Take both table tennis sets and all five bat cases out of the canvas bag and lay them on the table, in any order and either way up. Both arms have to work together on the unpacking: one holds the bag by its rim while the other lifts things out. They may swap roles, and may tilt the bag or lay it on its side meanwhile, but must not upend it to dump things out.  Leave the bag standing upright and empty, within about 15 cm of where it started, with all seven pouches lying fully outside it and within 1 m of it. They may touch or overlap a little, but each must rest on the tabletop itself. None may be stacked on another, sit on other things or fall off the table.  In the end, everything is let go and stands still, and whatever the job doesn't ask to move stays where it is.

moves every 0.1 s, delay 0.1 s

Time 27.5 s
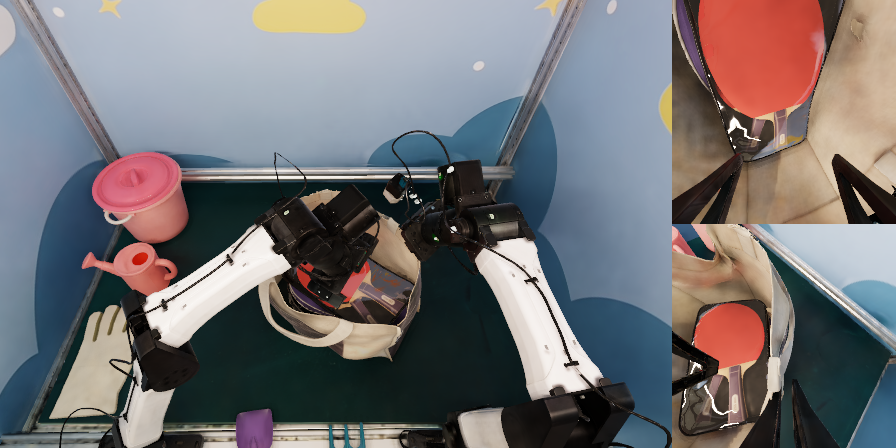C550 R534648367462575554572487569012 L511657348537589527551456574095

R492513515497504504500
R491513515497504504500
R491513515497504504500
R492513515497504504500
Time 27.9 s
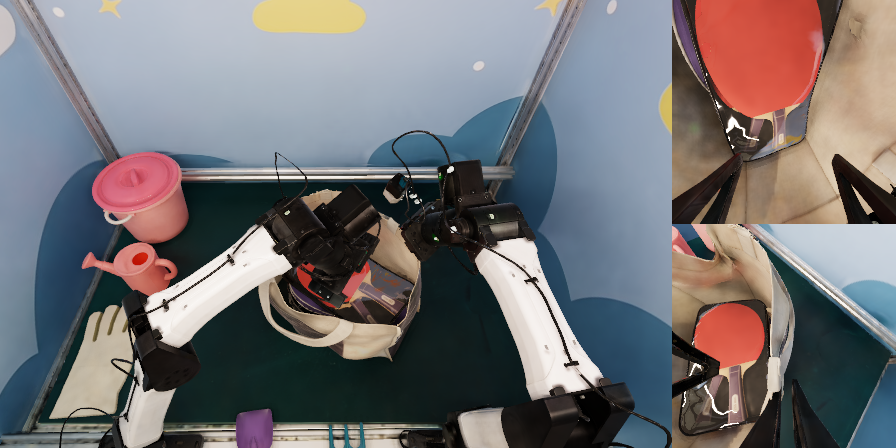C550 R534648367462575554572487569012 L511657348536589527551456574095

R493511513497504504500 L500514494499501503500
R494509511497504504500 L501528488497501505500
R494508509497504504500 L501538484496502507500
R496506507497504504500 L503536486498501504500
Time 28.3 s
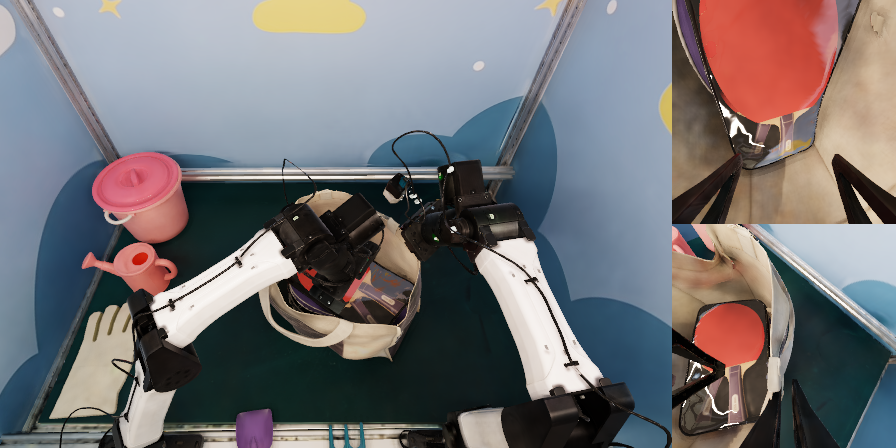C550 R534648367462575554572487569012 L510667345529593523556464575095

R497504505497504504500 L504530492
R497504505497504504500 L503516497503499497500
R497504505497504504500 L504510502504499495500
R497504505498504504500 L506509505505499494500
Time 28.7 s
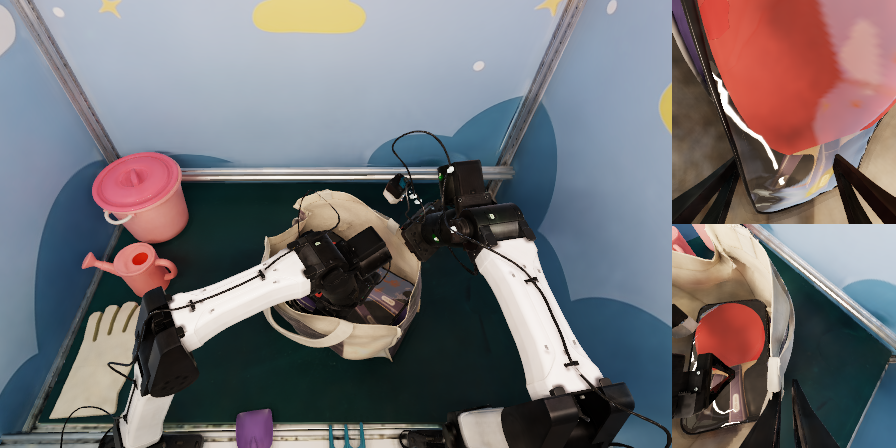C550 R534648367462576553572487569012 L511679342525595521557468576095

R497503506498504504500 L510510507506499494500
R496503506498504504500 L516509510507499494500
R496502506498504504500 L523507514508499493500
R496502507499504504500 L527505515509500493500
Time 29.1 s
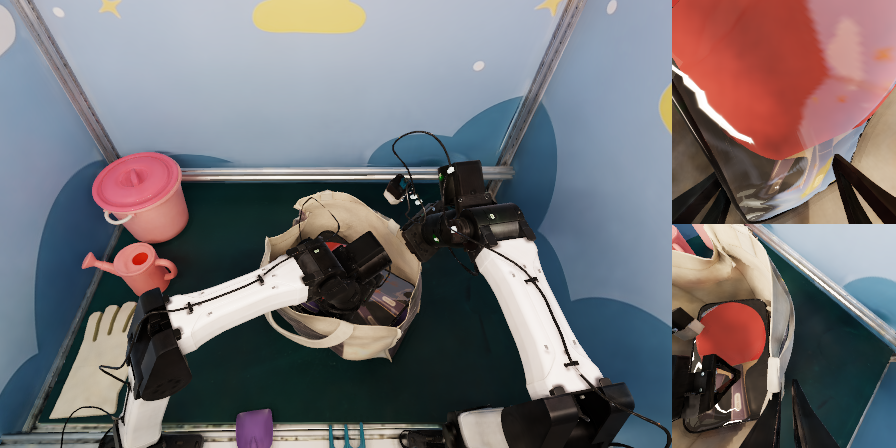C550 R534649366462576553572488568012 L514680344529592526555461574095

R496502507499504504500 L531503516509500492500
R496502507499504504500 L538502520511500490500
R495501507499503504500 L534501519509500490500
R495501507499503505500 L530499517508501490500
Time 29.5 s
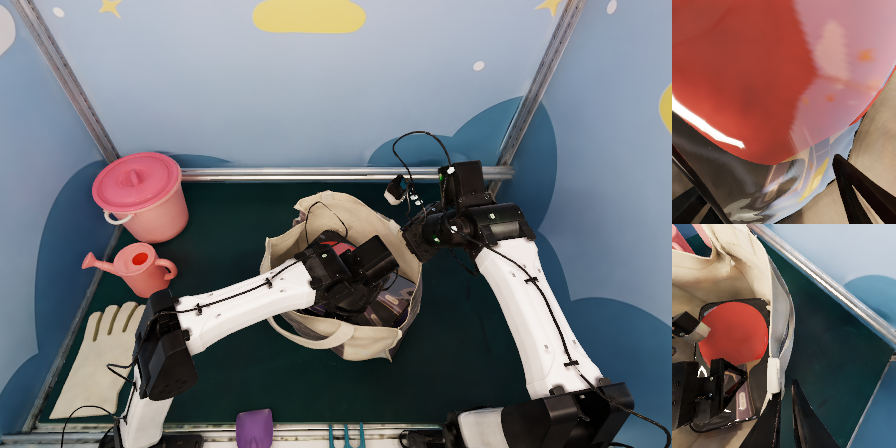C550 R535649366463577552572488568012 L516681345528591530555459572096

R494500507500503505500 L528488516507501489500
R494500507500503505500 L527478517508501488500
R494500507500503505500 L526468517509501487500
R494500507500503505500 L525458517509501486500
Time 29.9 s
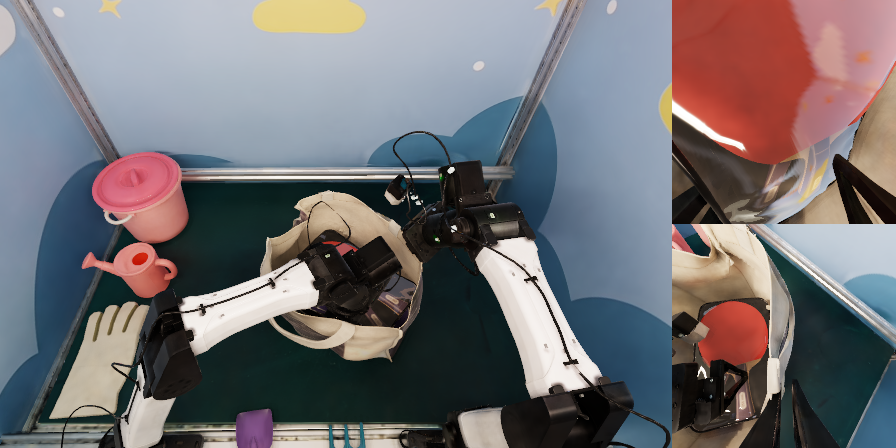C550 R535649366463577552572488568012 L516681345526592530556460573096

R494500507500503505500 L526449518511501484500
R494500507500503505500 L526441518512501482500
R494500507500503505500 L526439521513501481494
R494500507500503505500 L525440524513502480494
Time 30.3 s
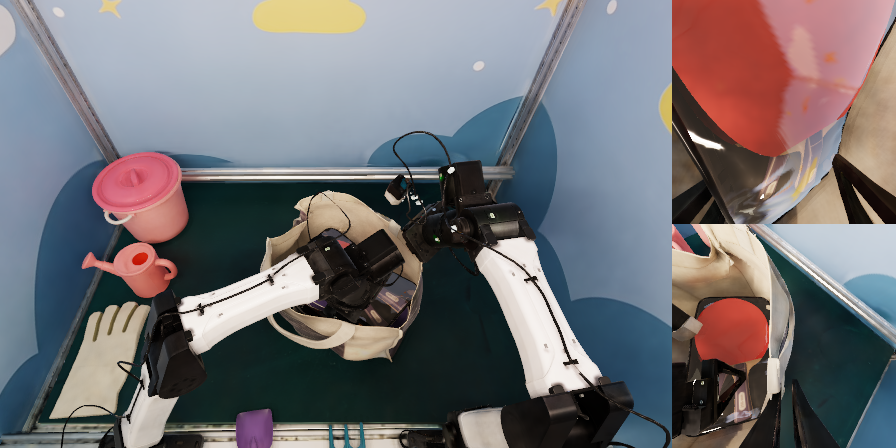C550 R535649366463577552572488568012 L516675345526591532557459571095

R494499507500503505500 L526449524512501480490
R494500507500503505500 L526453526512501480488
R494500507500503505500 L526454528512500480488
R494500507500503505500 L526451532513500478492
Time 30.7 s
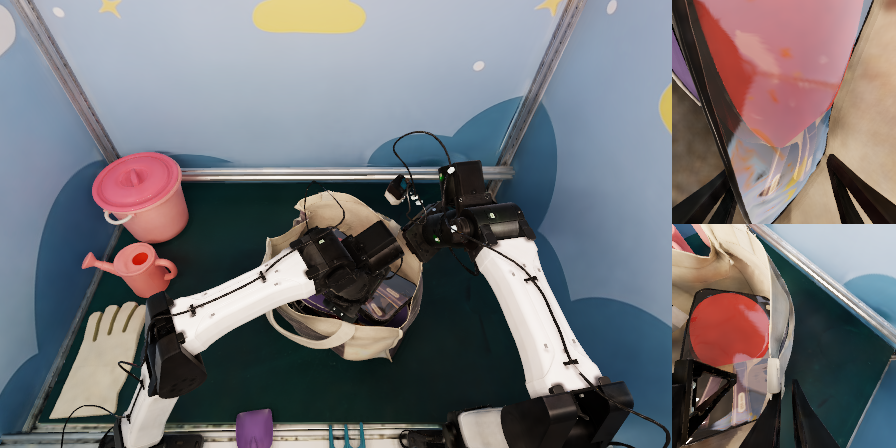C550 R535649366463577552572488568012 L515669345527591532558458570080

R494500507500503505500 L527455532513500478500
R494499507500503505500 L528460534514499479488
R494500507500503505500 L529459537515499479494
R494500507500503505500 L531456540517498477488
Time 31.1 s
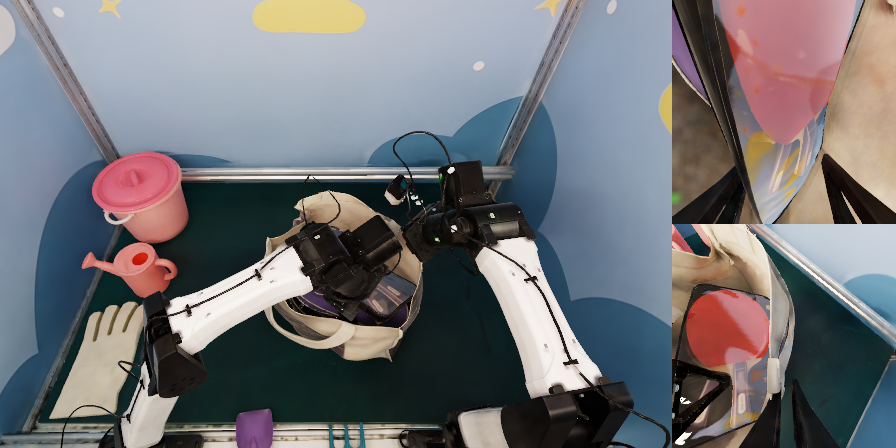C550 R535649366463577552572488568012 L515668345528591531559458569069

R494500507500503505500 L534455543518498477491
R494500507500503505500 L534456545519498477492
R494500507500503505500 L536455546520498476500
R494500507500503505500 L536459547519498477500
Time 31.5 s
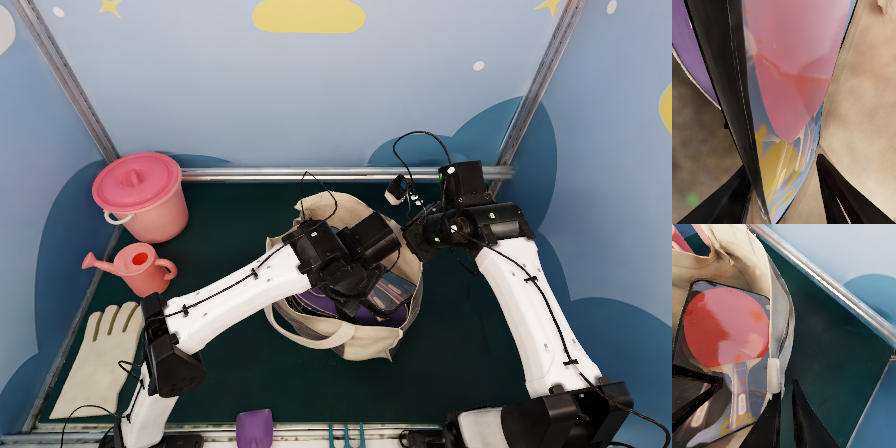C550 R535649366463577552572488568012 L515665345530590531558457569062

R494500507500503505500 L534462546519497478494
R494500507500503505500 L534463545518497478494
R494500507500503505500 L532468543517497480488
R493500506500503505500 L525473537514497483488
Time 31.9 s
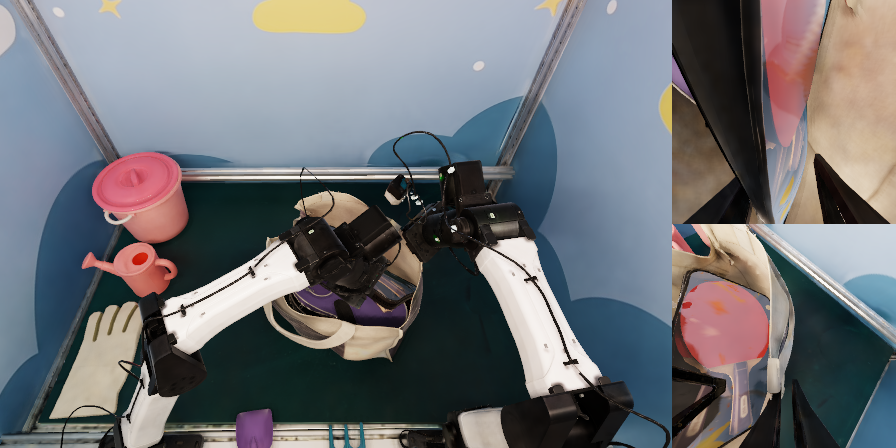C550 R535649366463577552572488568012 L519661349538585537554447566053

R493500506500503505500 L518479530511497487488
R494500507500503505500 L512485523509498491488
R494499507500503505500 L510487521507498492488
R493500506500503505500 L509488519506498492488
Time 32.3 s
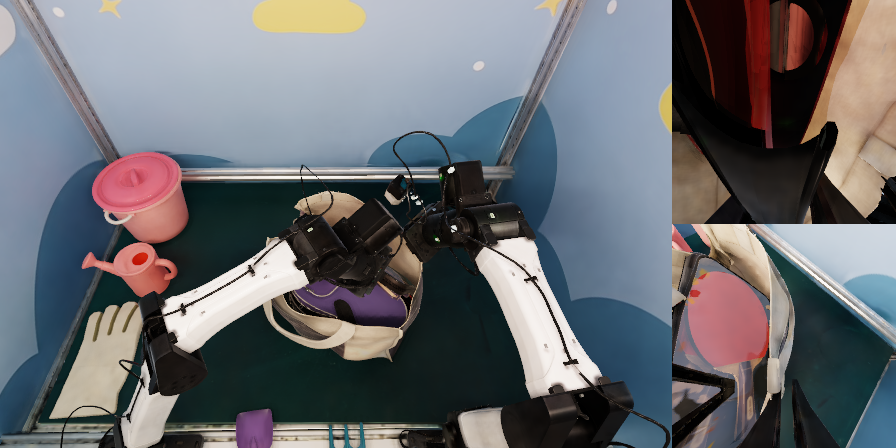C550 R535649366463577552572488568012 L522658352541581542551442563035

R493500506500503505500 L508489518506498493488
R494500507500503505500 L507489518506498493488
R494500506500503505500 L509487519506498492488
R493500506500503505500 L509486519507498492494
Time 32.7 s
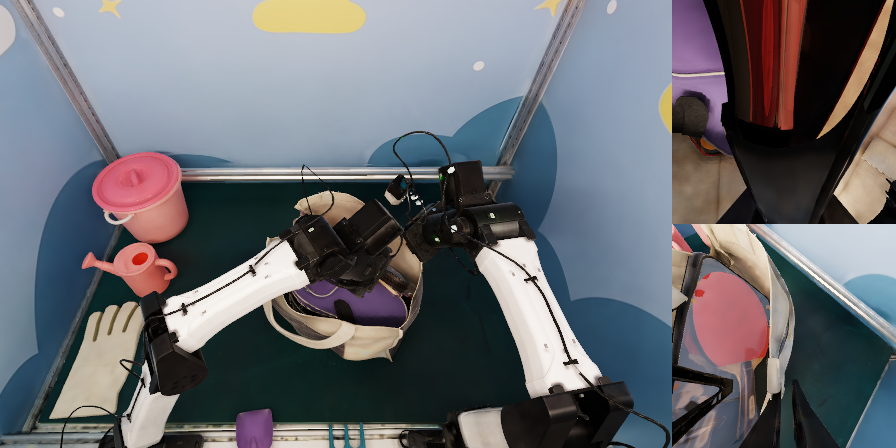C550 R535649366463577552572488568012 L521659352541582541552443563030

R493500506500503505500 L510486520507498491494
R494500507500503505500 L509486520506498491494
R494500507500503505500 L510486519506498491504
R493500506500503505500 L510486519506498491500
R493500506500503505500 L509486519506498491500
R494500506500503505500 L509486519506497491500
R494500506500503505500 L510486519506498491500
R494500507500503505500 L510486520506498491500
R493500506500503505500 L510486519507498491500
R493500506500503505500 L509486519506498491500
R493500506500503505500 L510486520506497491500
R494500506500503505500 L509486520506497491500
R494500507500503505500 L510486519506498491500
R493500506500503505500 L501479509507498491490
R493500506500503505500 L493471499507498491490
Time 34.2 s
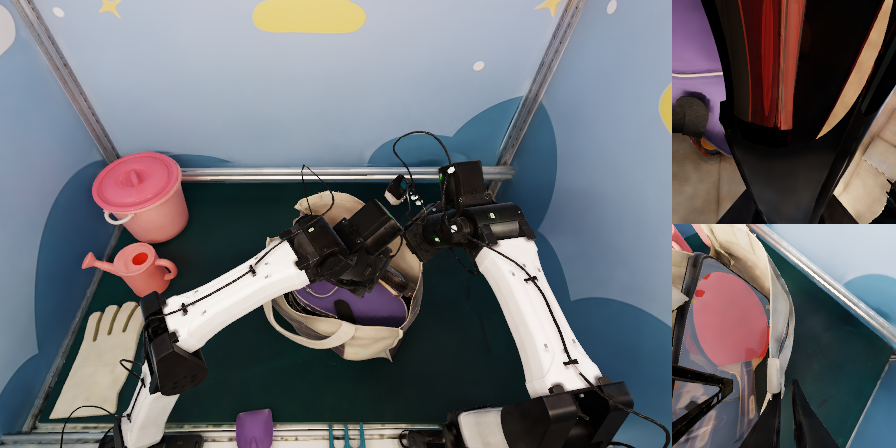C550 R535649366463577552572488568012 L521659352541582541552443563030

R494500507500503505500 L491470498506497491490
R494500506500503505500 L484460488506497492490
R493500506500503505500 L475452481505497493490
R494500506500503505500 L471437474508498490490
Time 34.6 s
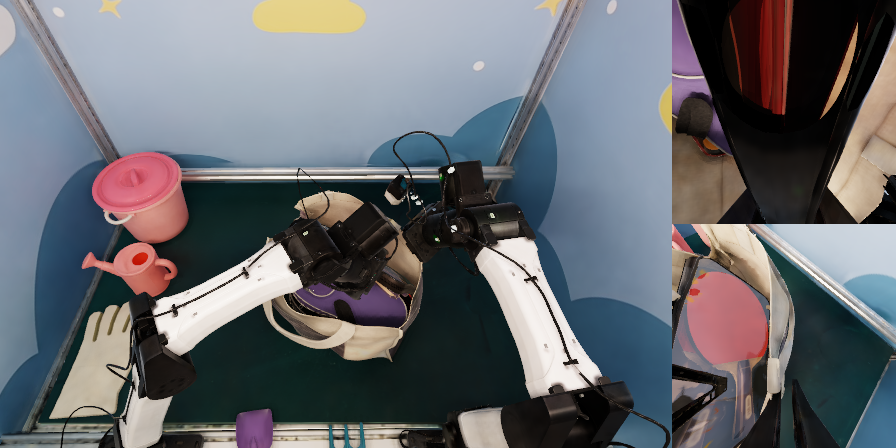C550 R535649366463577552572488568012 L519658350541581542551441563029

R494500506500503505500 L468423470511498488490
R493500507500503505500 L477430482512498487490
R493500507500503505500 L479422487516498485490
R493500506500503505500 L478420489517497484490
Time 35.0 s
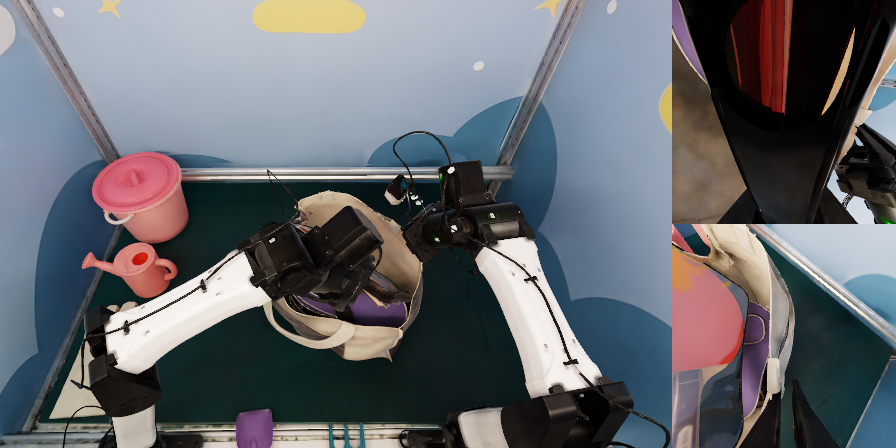C550 R535649366463577552572488568012 L512645340545578544548437561029

R494500506500503505500 L475413485519497484490
R494500507500503505500 L480422489516498484490
R494500506500503505500 L477412488518497482490
R494500507500503505500 L481428496515497484490
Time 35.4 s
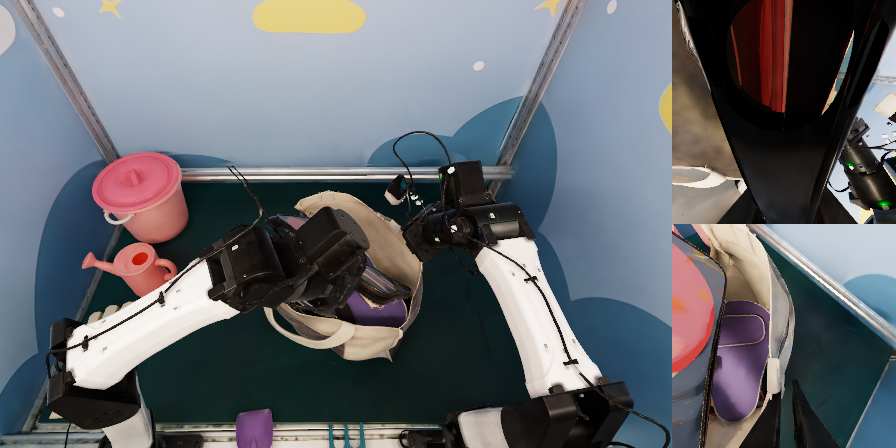C550 R535649366463577552572488568012 L508632334549571550545430555029

R494500506500503505500 L474428498517496484490
R493500506500503505500 L469426497517497483490
R493500506500503505500 L472434500516497484490
R494500507500503505500 L465441509517494485490
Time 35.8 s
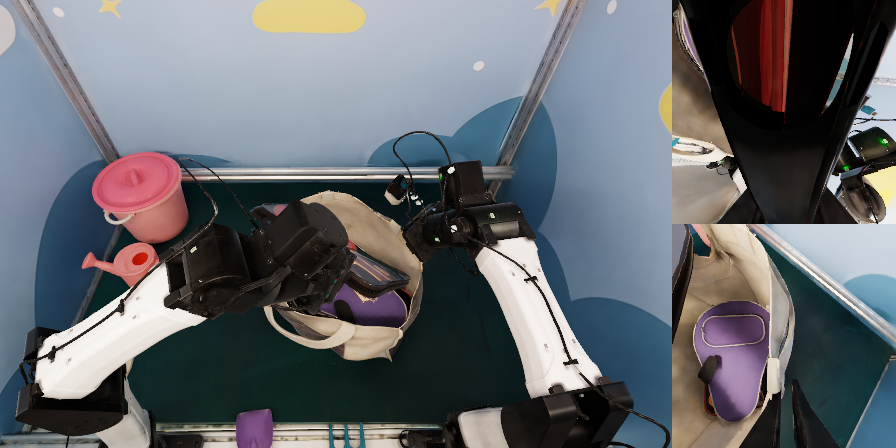C550 R535649366463577552572488568012 L503621331553564555540424551029

R494500507500503505500 L460451518518492486490
R494500507500503505500 L461459522518491487490
R493500507500503505500 L461460529519490486490
R493500506500503505500 L461458535520490484490
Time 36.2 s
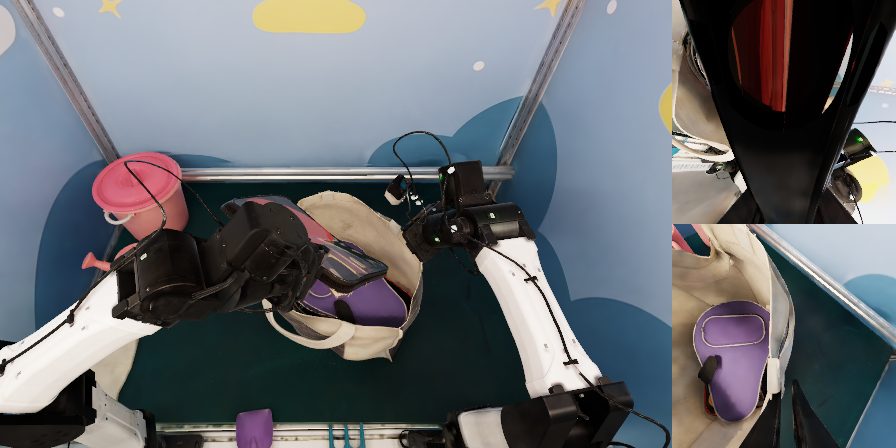C550 R535649366463577552572488568012 L492620333550561562537421548029

R494500506500503505500 L460458537521490484490
R494500507500503505500 L471457529519493484490
R494500507500503505500 L473455526520494484490
R494500507500503505500 L472456527521494484490
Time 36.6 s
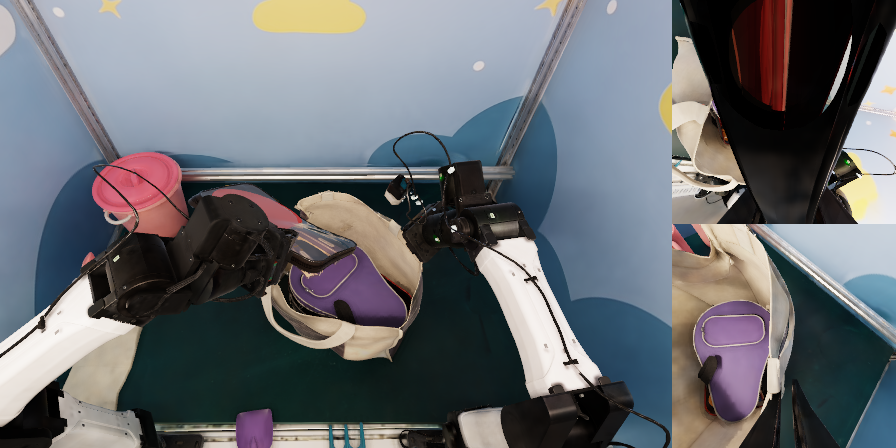C550 R535649366463577552572488568012 L481621342545555570530417546029

R493500506500503505500 L465459530522493484490
R493499506500503505500 L472457524520495485490
R494499507500503505500 L473453522521496485490
R494500507500503505500 L474452523523497485490
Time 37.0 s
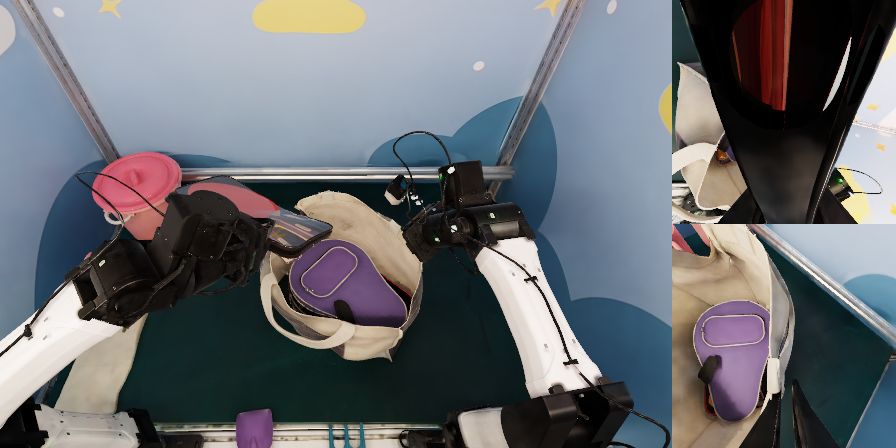C550 R535649366463577552572488568012 L471623349540550577525413544029

R494499507500503505500 L468456527523496485490
R494500507500503505500 L473456521522496487490
R493500506500503505500 L476454520523497486490
R494500506500503505500 L476453522526497486490
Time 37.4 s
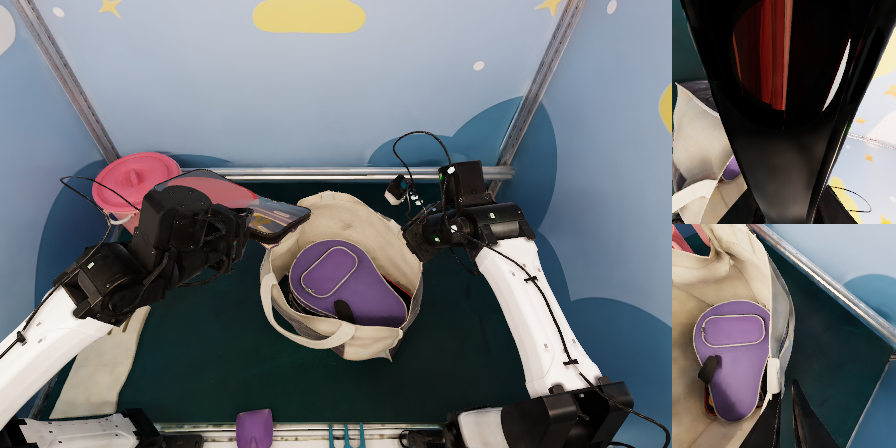C550 R535649366463577552572488568012 L461625356535546582519411541029

R494500507500503505500 L473455524526496486490
R494500507500503505500 L469457529528493487490
R494500507500503505500 L472456530530494487490
R494500506500503505500 L478453526530496488490
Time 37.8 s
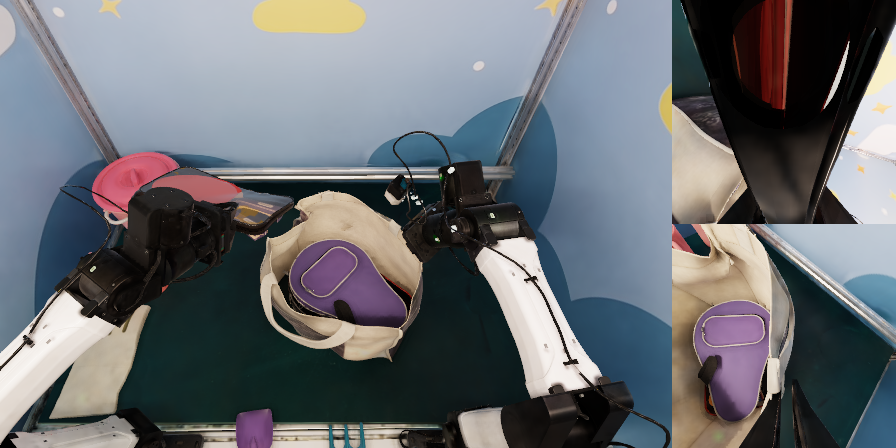C550 R535649366463577552572488568012 L452631365529540587512408538029

R494500507500503505500 L480454527530495488490
R494500507500503505500 L482454528532495489490
R494500507500503505500 L486453525531496490490
R494500507500503505500 L488460527526497492490
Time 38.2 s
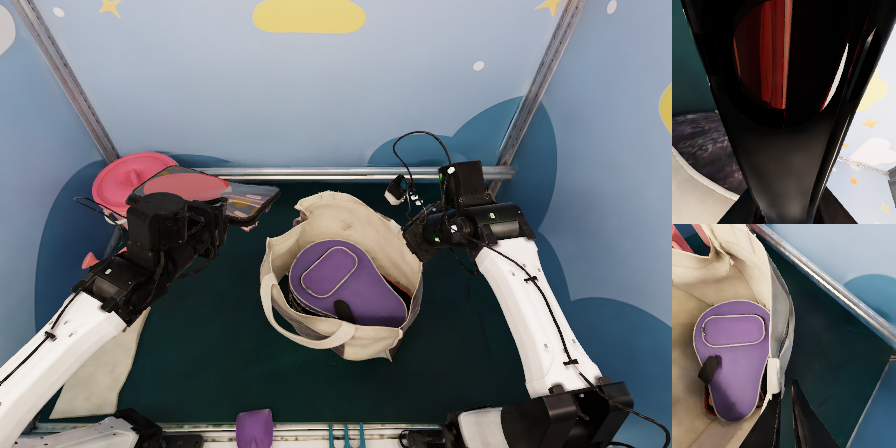C550 R535649366463577552572488568012 L445637373523533591506406533029

R494500507500503505500 L491463529522498494490
R494500507500503505500 L493463527521499495490
R494500507500503505500 L496472527518499496490
R493500506500503505500 L499477527517499496490
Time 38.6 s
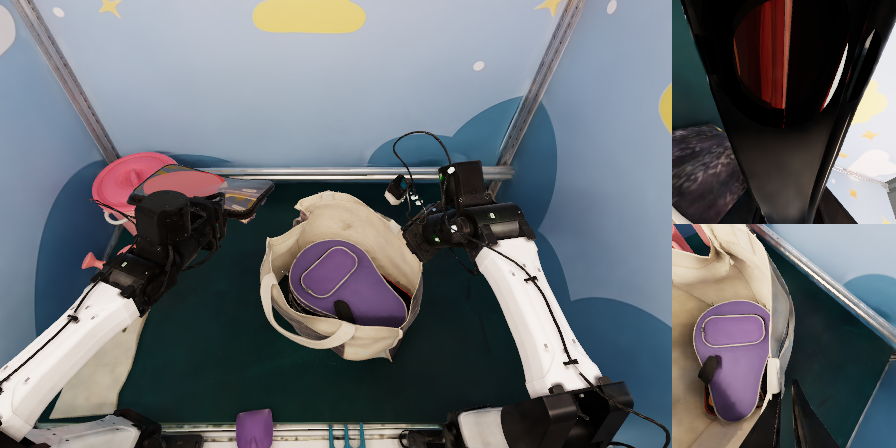C550 R535649366463577552572488568012 L443642381519533592504406533029

R494500507500503505500 L501477526517499496490
R494500507500503505500 L503481527517498496490
R494500507500503505500 L505482528517498496490
R493499507500503505500 L506482530517497496490
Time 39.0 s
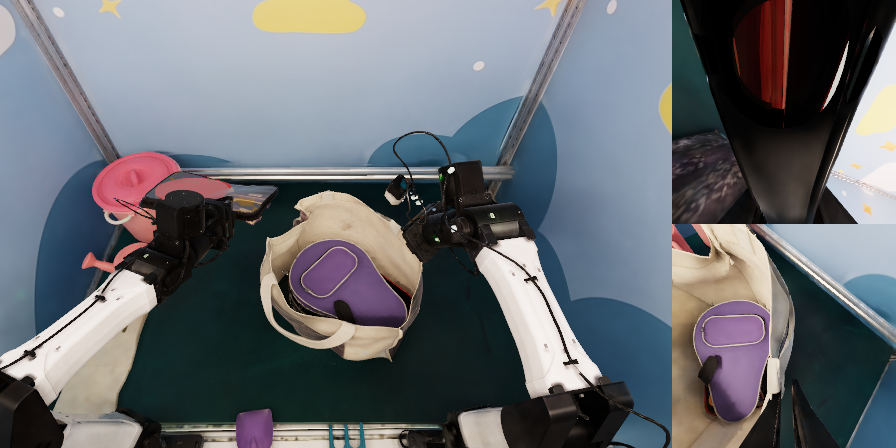C550 R535649366463577552572488568012 L444653388518538591506408538029

R494500507500503505500 L507483531517496496490
R494499507500503505500 L507483531517495495490
R494500507500503505500 L507482532517495495490
R494500507500503505500 L507470525519496495490
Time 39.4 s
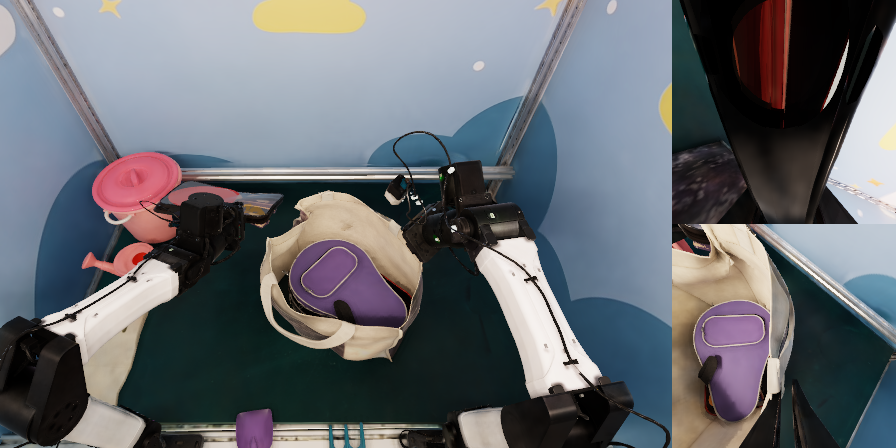C550 R535649366463577552572488568012 L446666395514544589506410543029

R493500506500503505500 L509469526519497495490
R494500507500503505500 L511468529519496494490
R494500507500503505500 L512473535519495494490
R494500507500503505500 L510467530519496495490
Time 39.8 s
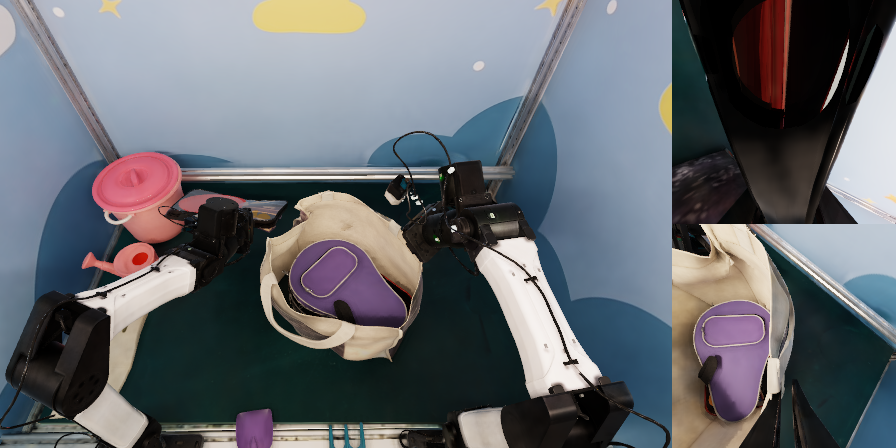C550 R535649366463577552572488568012 L448676400511547587506412547029

R494500507500503505500 L510466531519496495490
R494500507500503505500 L511464534519496494490
R494500507500503505500 L513468541519495494490
R494500507500503505500 L511464534519496494490
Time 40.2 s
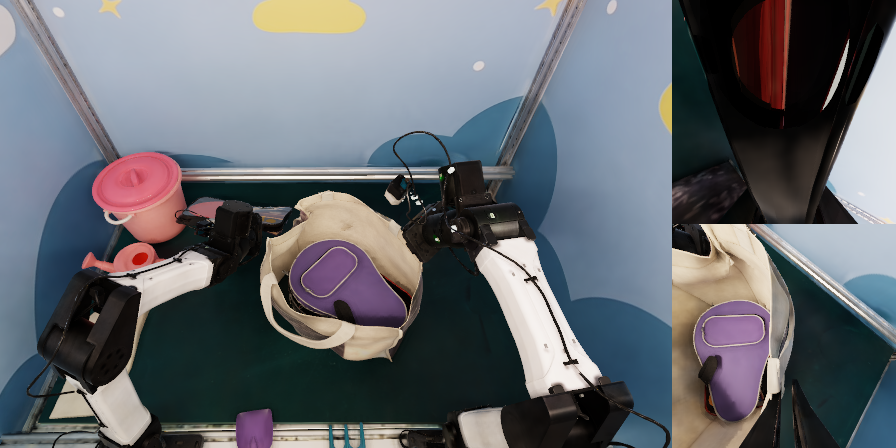C550 R535649366463577552572488568012 L451685406508550586506413550029

R494500507500503505500 L511470532517496495490
R494500507500503505500 L511472532517495495490
R494500507500503505500 L513477539517495495490
R494500507500503505500 L510471533517496495490
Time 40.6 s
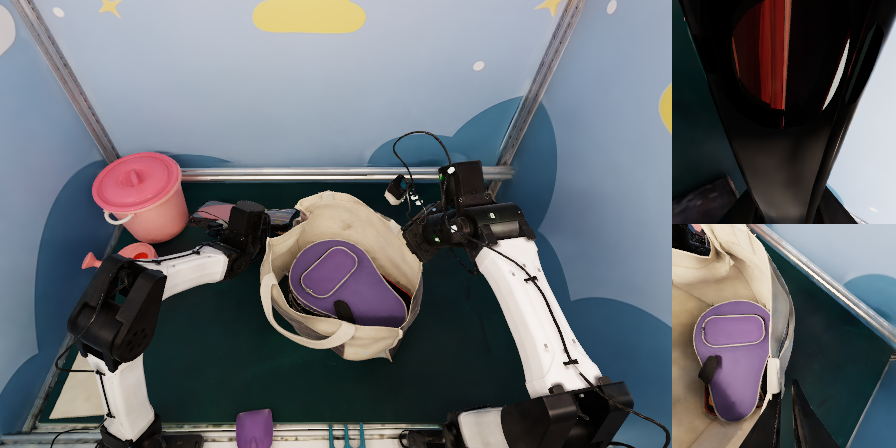C550 R535649366463577552572488568012 L453694411505552585505415552029

R494500507500503505500 L507476527517497495490
R494500507500503505500 L505478525519497495490
R494500507500503505500 L506484527520497494490
R494500507500503505500 L505490533519498495490
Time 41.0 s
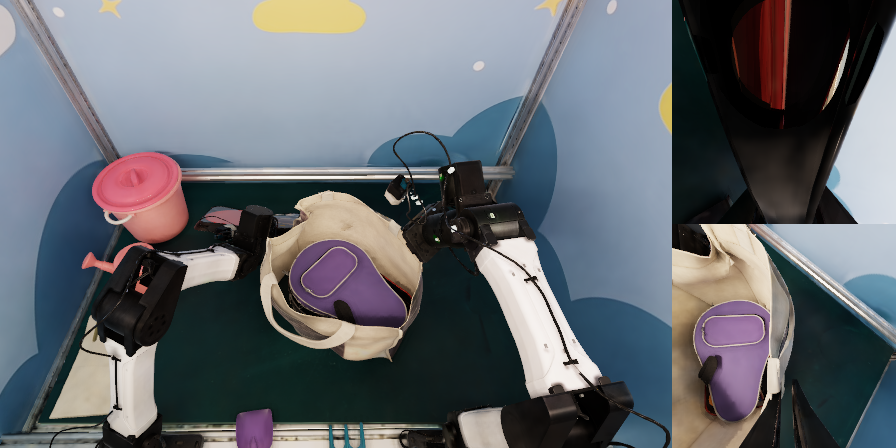C550 R535649366463577552572488568012 L455702414504552585504415552029

R494500507500503505500 L504494537517498496490
R494500507500503505500 L503492531514499497490
R494500507500503505500 L502493531511500497490
R493500507500503505500 L500494530508501498490
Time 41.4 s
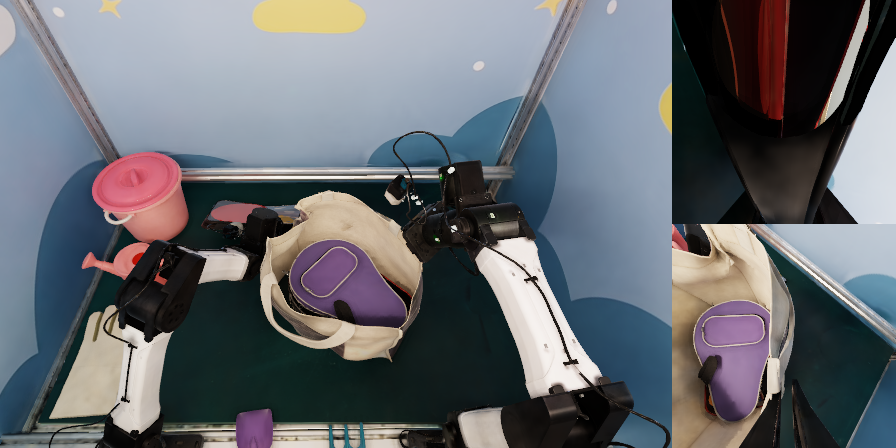C550 R535649366463577552572488568012 L456705422504544590501410544029

R493500507500503505500 L500495532507501498490
R494500507500503505500 L499494524506501499490
R494500507500503505500 L497495520504501499490
R494500507500503505500 L496496518503501499490
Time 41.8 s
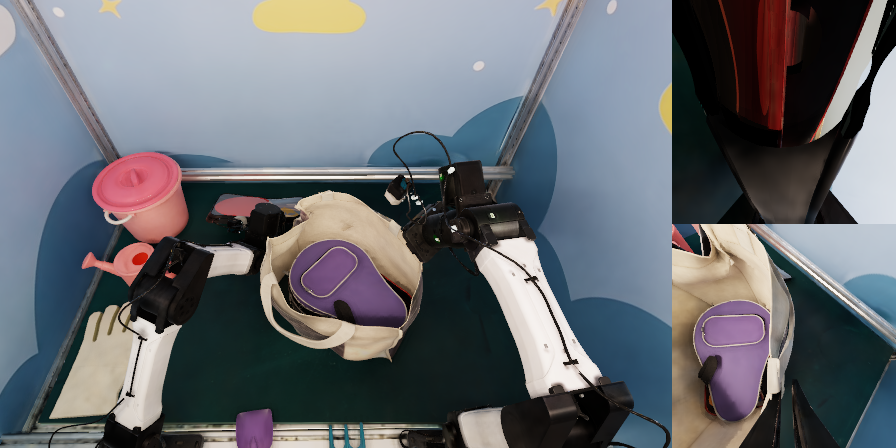C550 R535649366463577552572488568012 L458705429504541591501409541029

R493500507500503505500 L495497519503501499490
R494500507500503505500 L494498517503501499490
R494500507500503505500 L493498516
R494500507500503505500 L493499515
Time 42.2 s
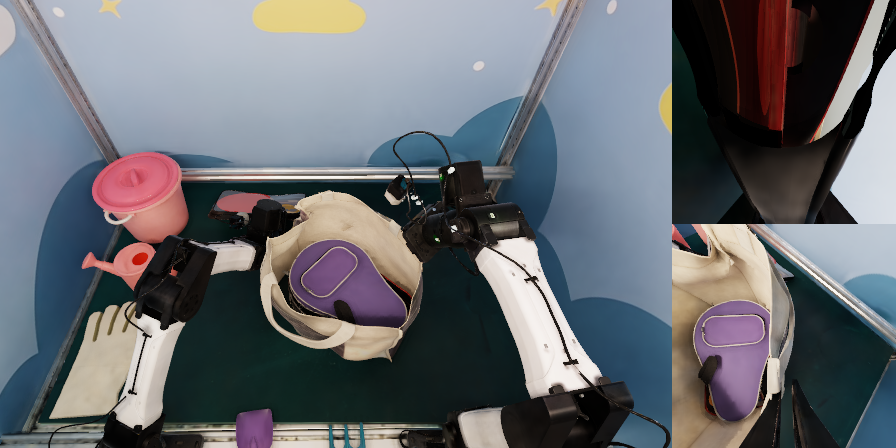C550 R535649366463577552572488568012 L458706432504540591501408540029

R494500507500503505500 L493500515
R493499507500503505500 L493500514
R494500507500503505500 L493500511
R494500507500503505500 L492500508
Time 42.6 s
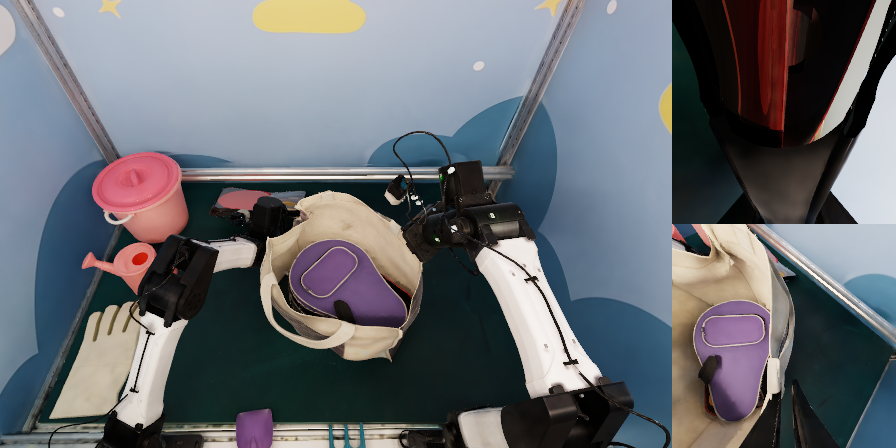C550 R535649366463577552572488568012 L459706435504540592500408540029

R494500507500503505500 L492500506
R494500507500503505500 L492500506
R494499507500503505500 L492500506
R494499507500503505500 L492500506
R494500507500503505500 L492500506
R494500507500503505500 L492500506
R494500507500503505500 L492499506
R494500507500503505500 L494500504
